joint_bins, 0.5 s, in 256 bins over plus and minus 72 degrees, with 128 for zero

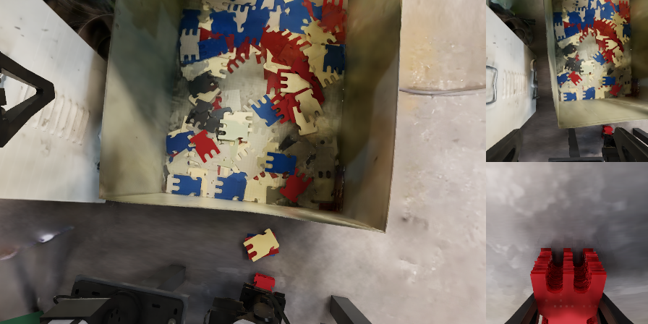R joints 90 153 38 27 1 -85, -5 -16 39, 1 1 -100, 9 100 1, 54. L joints 11 78 98 -84 7 10, 278 259 591, 45 -3 -89, 0 -100 3, 92. Camera 207 4 803, 16 11 -98, 16 -98 -8

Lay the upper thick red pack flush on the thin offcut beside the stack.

128 128 127 130 129 128 227 128 128 128 128 128 128 255
